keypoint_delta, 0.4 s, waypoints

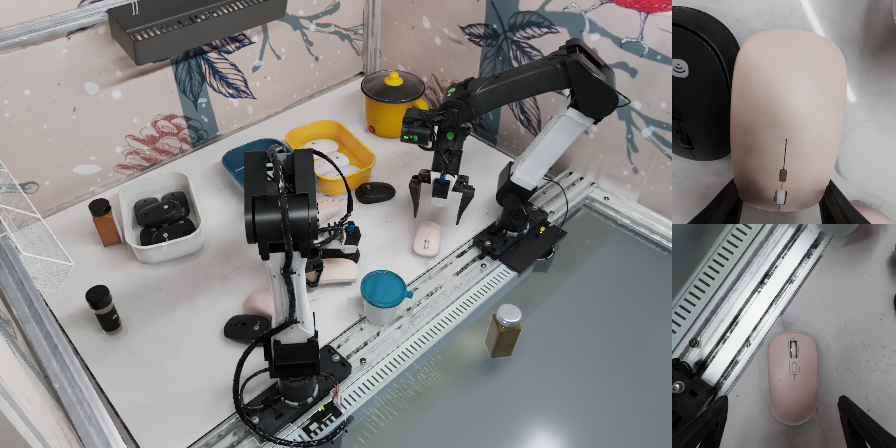R 209 781 870, -12 88 -46, -96 0 26, 86. L -56 829 750, 20 98 3, 14 0 -99, 55. Camera 859, 0 68 73, 100 1 0

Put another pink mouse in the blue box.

R500500499504500501496501504 L475401586494503528473499495
